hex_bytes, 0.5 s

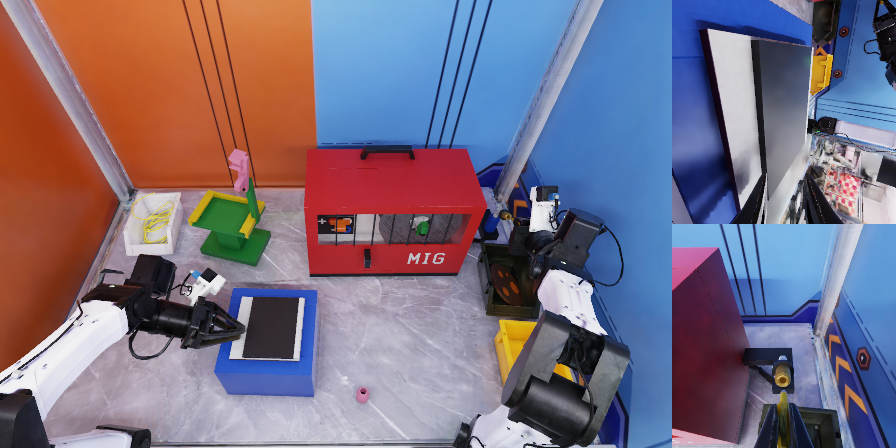R 408 652 565, -1 39 92, 100 0 1, 9. L -188 706 332, 89 46 1, 46 -89 -1, 27. Camera 873, 0 76 65, 100 0 0

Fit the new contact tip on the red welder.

7F180B87381D814820FAF7FE80B7FE7F67FE7FAB39
